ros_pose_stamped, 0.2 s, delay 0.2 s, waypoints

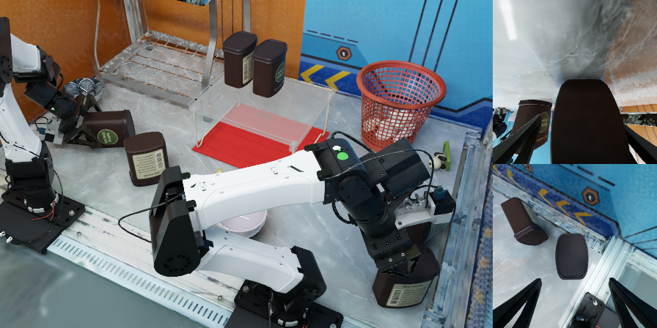R 108 -452 163, 28 -45 -85, -85 -53 1, 94. L 228 320 53, 34 -55 -76, 86 50 3, 94. Camera -437 -434 807, 66 32 -68, 44 -90 0
right_pose: {position: {x: 0.1078, y: -0.4518, z: 0.1629}, orientation: {x: 0.841, y: -0.466, z: 0.240, w: 0.137}}
right_gripper: {position: 0.0942}
left_pose: {position: {x: 0.2281, y: 0.3202, z: 0.0525}, orientation: {x: 0.473, y: 0.812, z: -0.159, w: 0.304}}
left_gripper: {position: 0.0944}

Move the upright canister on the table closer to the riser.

right_pose: {position: {x: 0.1090, y: -0.4449, z: 0.1586}, orientation: {x: 0.849, y: -0.456, z: 0.236, w: 0.123}}
right_gripper: {position: 0.0947}
left_pose: {position: {x: 0.2046, y: 0.3346, z: 0.1011}, orientation: {x: 0.470, y: 0.809, z: -0.166, w: 0.312}}
left_gripper: {position: 0.0950}
